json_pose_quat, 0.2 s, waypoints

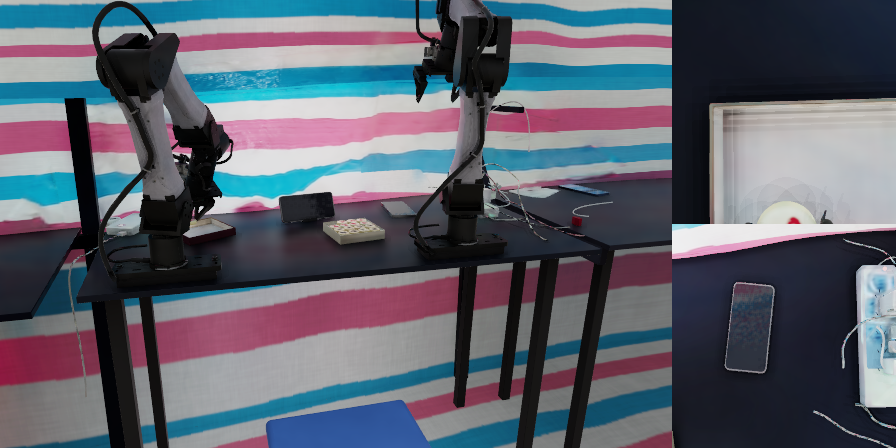R 274 -357 324, 49 -1 -87, 0 -100 1, 92. L 250 274 50, 42 24 -88, 45 -89 -3, 24. Camera -940 205 377, 93 -23 -29, -24 -97 0
{"right": {"position": [0.274, -0.357, 0.324], "rotation": [0.004, 0.967, -0.001, 0.253], "gripper": 0.092}, "left": {"position": [0.250, 0.274, 0.050], "rotation": [0.071, -0.943, -0.220, -0.238], "gripper": 0.024}}

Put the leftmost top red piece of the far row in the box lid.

{"left": {"position": [0.251, 0.276, 0.052], "rotation": [0.070, -0.941, -0.224, -0.244], "gripper": 0.019}}
